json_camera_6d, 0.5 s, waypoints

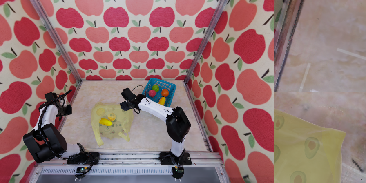R -66 101 854, -26 17 95, 90 -33 30, 93. L -515 153 834, -15 28 95, 95 -22 22, 28. Camera 879, -1 -64 -77
{"right": {"position": [-0.066, 0.101, 0.854], "rotation": [-0.366, -0.928, 0.069, 0.895, -0.330, 0.299], "gripper": 0.093}, "left": {"position": [-0.515, 0.153, 0.834], "rotation": [-0.266, -0.936, 0.229, 0.952, -0.217, 0.217], "gripper": 0.028}}

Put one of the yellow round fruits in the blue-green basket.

{"right": {"position": [-0.162, 0.125, 0.840], "rotation": [-0.462, -0.885, -0.063, 0.746, -0.425, 0.513], "gripper": 0.094}, "left": {"position": [-0.516, 0.135, 0.836], "rotation": [-0.247, -0.955, 0.167, 0.959, -0.217, 0.182], "gripper": 0.028}}
